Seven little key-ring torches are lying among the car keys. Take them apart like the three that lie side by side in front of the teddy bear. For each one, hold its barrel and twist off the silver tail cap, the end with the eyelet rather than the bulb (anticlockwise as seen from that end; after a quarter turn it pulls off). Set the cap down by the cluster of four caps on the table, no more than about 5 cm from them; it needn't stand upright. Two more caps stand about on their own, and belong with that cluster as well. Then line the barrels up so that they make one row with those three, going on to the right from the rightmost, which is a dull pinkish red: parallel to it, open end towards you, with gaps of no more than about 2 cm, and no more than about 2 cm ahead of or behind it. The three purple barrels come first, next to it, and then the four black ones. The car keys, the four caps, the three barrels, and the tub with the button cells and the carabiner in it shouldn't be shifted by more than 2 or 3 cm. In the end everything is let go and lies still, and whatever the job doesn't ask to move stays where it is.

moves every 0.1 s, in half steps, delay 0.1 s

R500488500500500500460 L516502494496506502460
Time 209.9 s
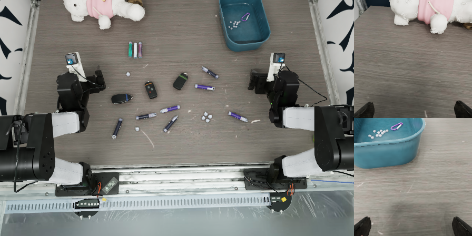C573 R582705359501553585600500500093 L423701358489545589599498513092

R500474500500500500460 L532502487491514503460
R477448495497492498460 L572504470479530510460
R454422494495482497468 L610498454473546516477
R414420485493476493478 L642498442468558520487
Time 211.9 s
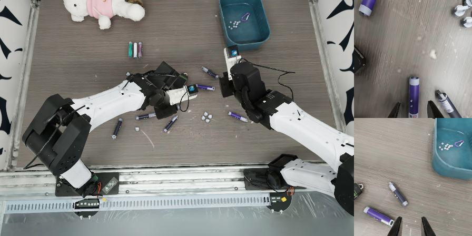C573 R543685349485563576595490528022 L498709326533594513528503404031

R496486507 L506494494496504500500
R496486507 L505494496
R497486505 L507494497
R497488505 L507494497
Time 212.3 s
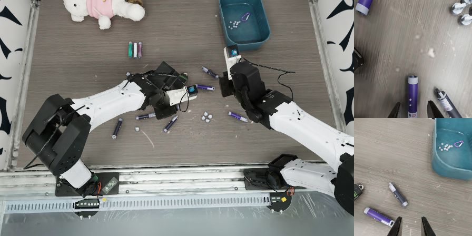C573 R543684349485563576596490527022 L498709325532594512527503404031

R501494503 L507494497
R501496503 L506494499
L506494499
L504496498
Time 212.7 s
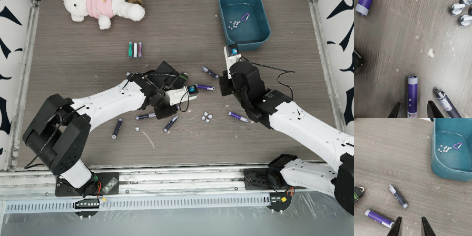C573 R543683349485562577596490527022 L498708325533594512527502404031

L503498495
L503498495
L502498497
hold
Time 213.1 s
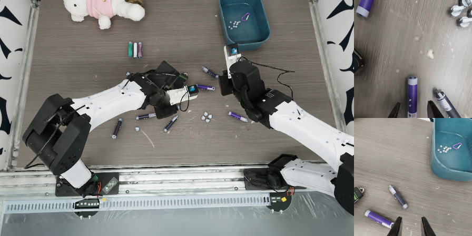C573 R543683350485562577596490526022 L499708325533594511527502404031

L502498497
L502498497
L502498497
L504498498
L504498498
L504498498
L502498497
L504498498
L505500503499502497500
L506502509
L508502510
L510506511
L510506514
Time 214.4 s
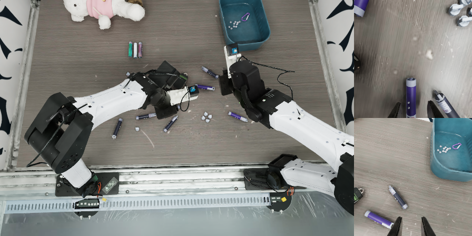C573 R543683350486562577596490526022 L499709325533594510526501403031

L509510515
L509510513
L507510512501500498500
L503510509
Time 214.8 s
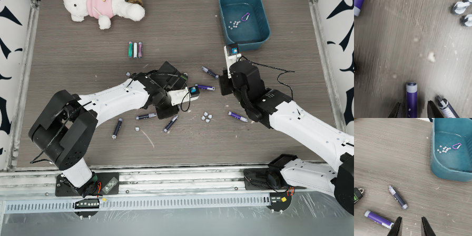C573 R543683350486562577596490526022 L500711326532594509526501403031

L501514506499500502500
L501514506
L500514504499500502500
L500514504499500502500
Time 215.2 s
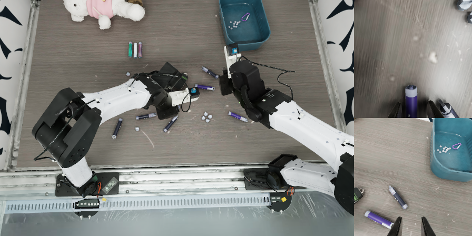C573 R543683350486562577596490526022 L499714325531595508526500403031

L498516503496500502500
L498520503
L496526500495500504500
L500500500500500500500
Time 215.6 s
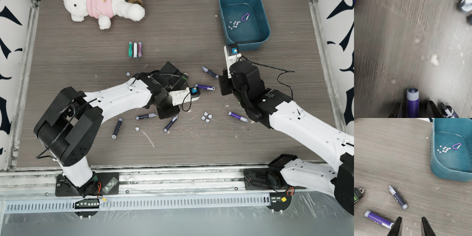C573 R543683350486562577596490526022 L500714326531595508525500403031

hold
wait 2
R500500500500500500510 L500500500500500500469
R500500500500500500510 L500500500500500500469
R500500500500500500506 L500500500500500500489
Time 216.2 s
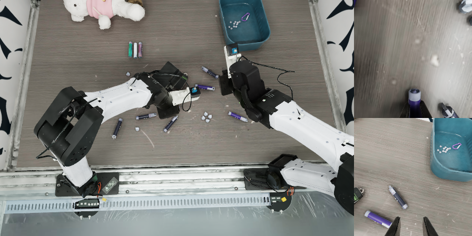C573 R543683350486562577596490526029 L500714326531595508525500403012

L500500500500500500490
L500502500500500500490
L500502500500500500490
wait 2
L504476505506500494490
L508450510511500490490
L510426514517500485490
L514402516522500481490
L509408513515494484490
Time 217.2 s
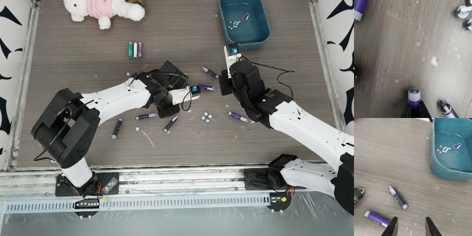C573 R543683350486562577596490526032 L501710327534593511526502403011

L505428508505488489490
R486500496500498500500 L496446509482460495490
R474498493503496499500 L491450513464432496490
R439496480504492498500 L479456529451402499490
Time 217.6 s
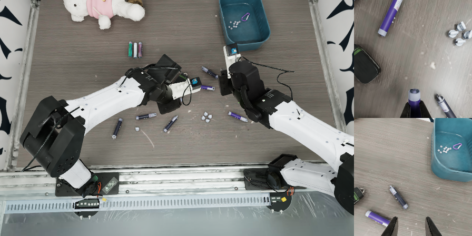C573 R542683349485562577596490527032 L502700329538591515534502406011

R414492471506490499500 L462474537437384502490
R386484462510490499500 L446496544429372507490
R379480458510492499500 L436504544425366509490
R377482459512494500500 L435504546427364510490
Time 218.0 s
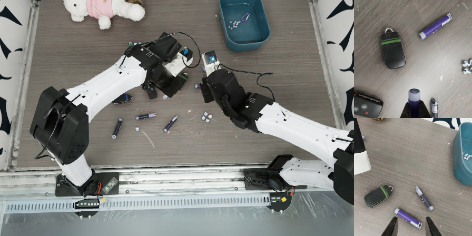C573 R524682343477560576592488537032 L499694338531594511577481439011

R380482461513496499500 L436502547429364511490
R390492475513494499500 L439500539434372514490
R399498487514494500500 L443498530438378515490
R434506510513496501500 L456498510450404515490
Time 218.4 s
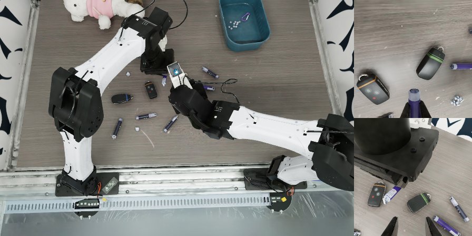C573 R501680335470557577588485545032 L492694351525597501597475504011

R456506524512496503500 L464498493458426513490
R482498524511498505500 L475498479469454511490
R490490520509498504500 L482500479478474508490
R496488514508500503500 L486500481487484506490
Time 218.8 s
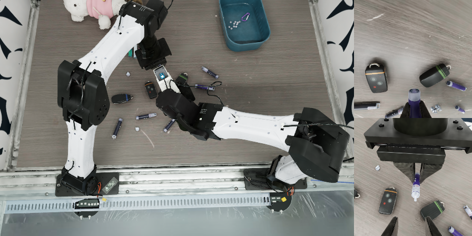C573 R494683336468554578587484547032 L489694353522597493590483539011

R501492510 L487500487490490505490
R502496508 L488502490492492505490
R503496509 L488502490492494505490
R505496510 L488502492492496505490
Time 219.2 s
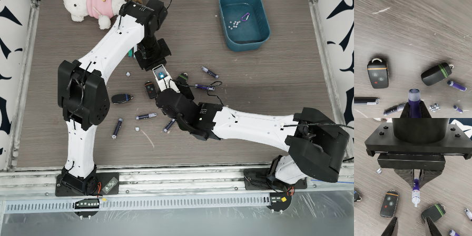C573 R493682336467553578587484547032 L489693352521597492589484543011

R504496512 L488500492493496503490
R504496512 L488502492493496503490
R503496509 L488502492493496503490
R503496509 L488502492495496504490
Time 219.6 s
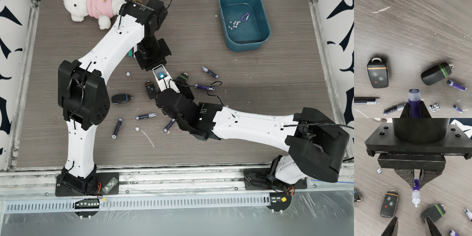C573 R493682336467553578587484547032 L489693352522597491589484543011

R503496509 L488502492495496504490
R504496512 L488502492495496504490
R504496512 L488502492495496504490
R502496508 L488502492495496504490
R503498507 L488502492495496504490
R503498507 L490502494495496504490
R503498507 L492502495
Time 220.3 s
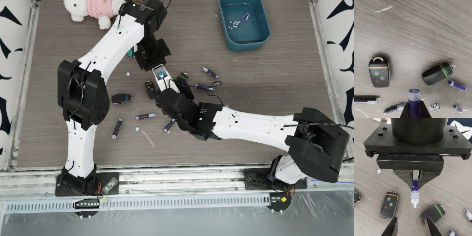C573 R493682337467552579587484547032 L488693352521597490588485544011

R503498507 L495502497
R503498507 L497502498
R503500507
R503500507
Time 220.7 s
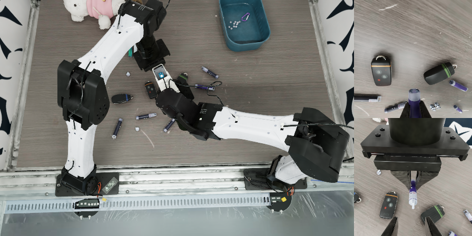C573 R493681337467552579587484547032 L488693351521597490588486545011

R502502504
R502502504
R503502502
R503502502
R497512515
R491522525501498498500
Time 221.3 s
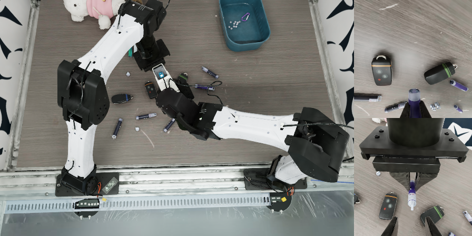C573 R493681337467551579587483547032 L488693351521597489588486545011

R488526533
R485524531
R484510518
R484500506501494503500
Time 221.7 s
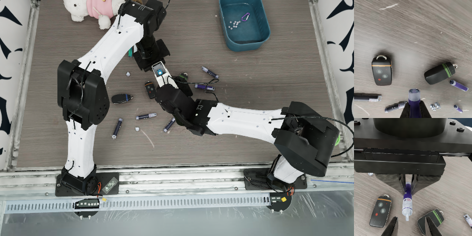C573 R493686342470552580587480546032 L488693351521597489588486545011

R488496500498494503500
R489498498
R491500499
R492502497
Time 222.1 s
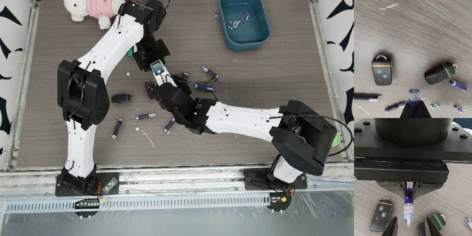C573 R492685343469551580587481546032 L488693351521597489588486545011

R495502497
R495504497
R495504497
R495504497
R495504497
R495504497
R495504497
R497504498
hold
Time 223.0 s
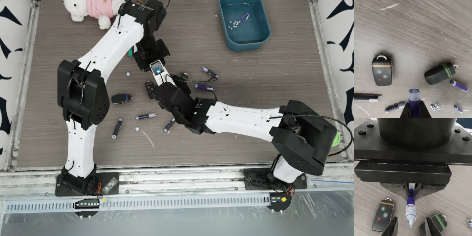C573 R491685343467551579586482547032 L488694351520597489588487545011

hold
hold
hold
R500500500500500500468
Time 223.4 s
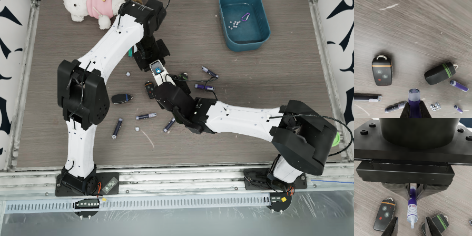C573 R491685342466552579586482548032 L488694351520597489588487545011

R500500500500500500468
R500500500500500500488
hold
R500500500507488481500
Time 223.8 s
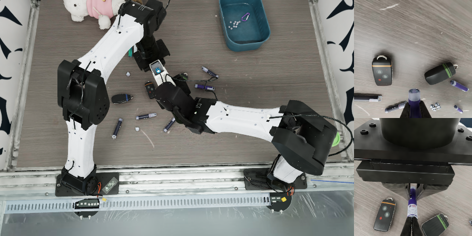C573 R491685342466552579586483548002 L488694351520597489588487545011

R500500500515478462500
R500500500528456430499
R500500500540442404499
R500502500549428384499
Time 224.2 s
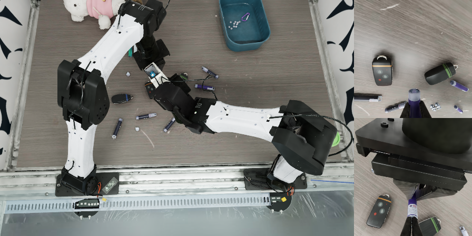C573 R491685342466552578574463556002 L488694351520597489588487546011

R500502500554420371499
R501500498557416363499
R501500498559414360499
R502498497558418366499
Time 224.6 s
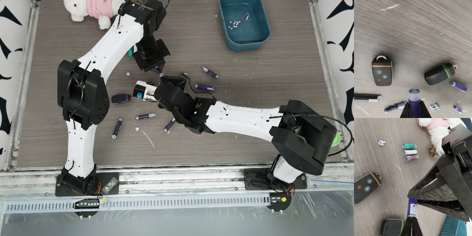C573 R490686342467553578514421559002 L488694351521597489588486546011

R504496493556422372499
R508490484543442404499
R513484475531460434499 L502500494
R523474465518478461499 L502500494
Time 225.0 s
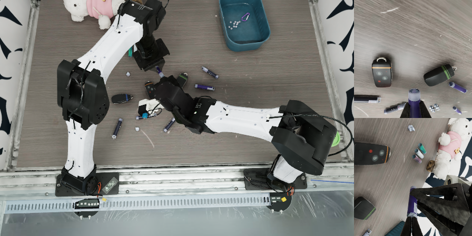C573 R490686341467553578451420534002 L487694352520597490588486546011

R530466450511490479499 L500498496
R530466453501500491499 L496502517508506503490
R530476460489510498499 L491506532515510503490
R556500460460530510499 L478508574526520507490
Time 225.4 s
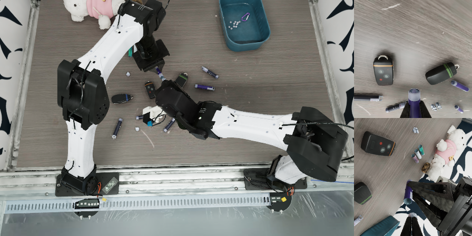C573 R492682336467553578441424526002 L487694351520597489589487545011

R579510455438550522499 L468508613538528510490
R616526446420572532499 L459508645548532514490
R646546439408586536499 L453506651552536519490
R670576438403600533499 L456512650555540526490
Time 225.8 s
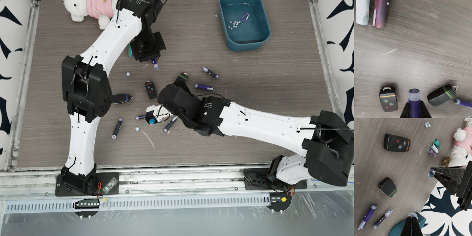C573 R501682332476569568458430557002 L482697365514599500594487532011

R674590433402608530499 L458518647559542531490
R660600429406614525499 L469524615553538529490
R645602427406618520499 L479524589548532529490
R608590432415614517499 L489512562536520518490
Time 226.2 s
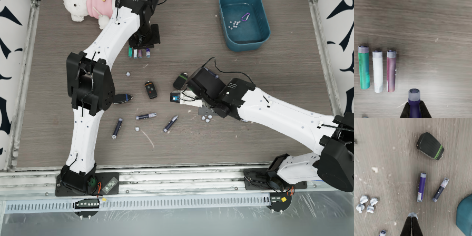C573 R526692329493591540510460591002 L475704380502598517599496510011

R577584435421610511499 L498488551530512509490
R545566441435586506499 L506462549529506500490
R522540450451566502499 L510462540523502498490
R507512464472540503499 L508464531519502496490
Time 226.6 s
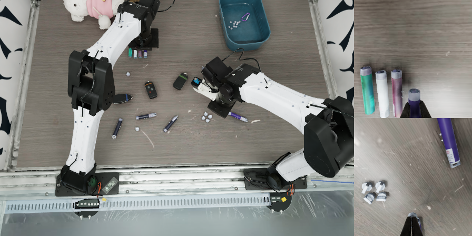C573 R539705325501600508558493581002 L473708383497597523600503503011

R502500471483522501499 L509464527518500497490
R507500474487512499499 L509464527517500496490
R508502477489508498499 L510466525517500496490
R509502479491506496499 L508466524517500496490
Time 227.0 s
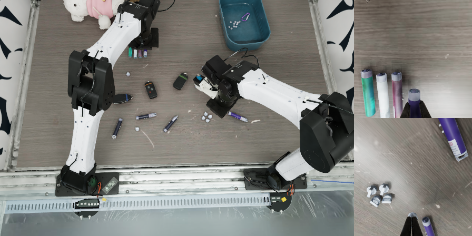C573 R538705324499600503567499574002 L473708384496597524600503503011

R509502479492504497499 L508466524517500496490
R510502480492504497499 L507466526517498496490
R510502480492502497499 L508466524517498496490
R510502480492502497499 L508466524517498496490
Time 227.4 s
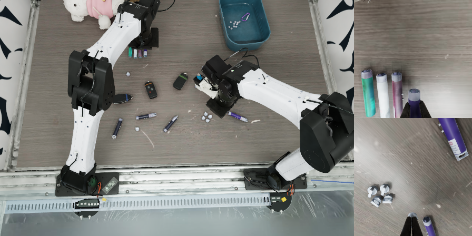C573 R538705323499600502568499574002 L473708384496597525600503503011

R510502480492502497499 L508466524515500495490
R510502480492502497499 L508466524515498495490
R510502480492502497499 L508466524515498495490
R509502482492502497499 L509466523515500495490
R509502487495502497499 L509466523515500495490
R506502490 L509466523515500495490
R505502492 L509466523515500495490
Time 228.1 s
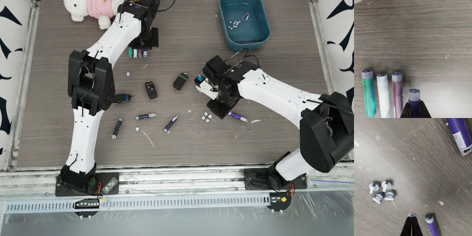C573 R539705322499600500568501573002 L473708384496597525600503503011

R504502493 L509466523515500495490
R504502493 L508466522515498495490
R504502493 L507468519512498496490
R504502493 L503470514511498498490
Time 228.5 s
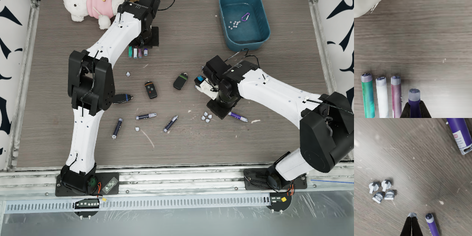C573 R539705322499600500568501573002 L474708386497596527600502503011

R504502493 L502472511509498497490
R504502493 L502472511508500498490
R503502495 L502474508507500497490
R503502495 L501474506507498497490
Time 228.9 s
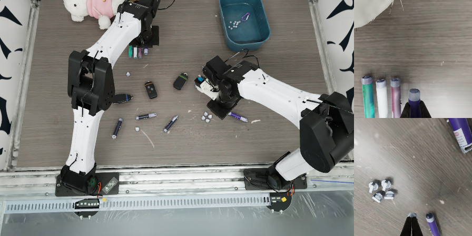C573 R539705322500600499568501573002 L474707386497596528600502503011

L501474506507498497490
L503474507507500497490
L503476507507500497490
L501476506507500497490
L504476505507500497490
L502476504506500499490
L502478504
L501480503
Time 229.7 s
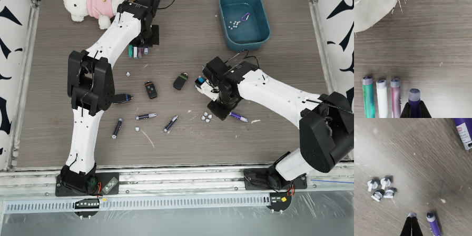C573 R540706321500600499569501573002 L474707387498596529600502503011

L501480503
R494500501 L499490502
R491504499 L499500502
R487508499 L499512502
R484510499 L500520504
R484520499 L500520507507498497490
R488528500 L502518508507498497490
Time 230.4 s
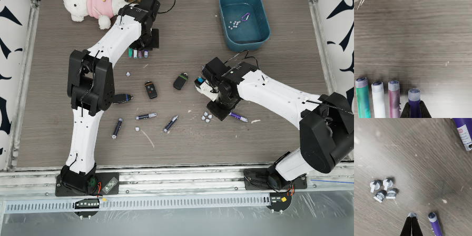C573 R539706321500600499569501572002 L473711386497596528600502503011

R493536500 L503514509507498497490
R494538501 L503510509507500497490
R493534503 L501510506
R493530503 L500508500
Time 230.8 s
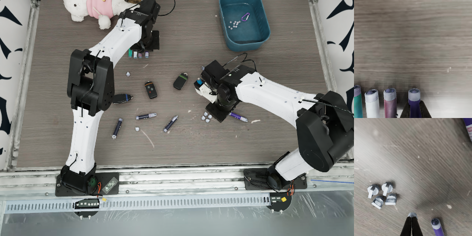C573 R539709320500600499569501572002 L474714387498595531600501503011

R493524503 L502508497
R493520503 L500508496
R494516501 L500508496
R494516501 L499508494
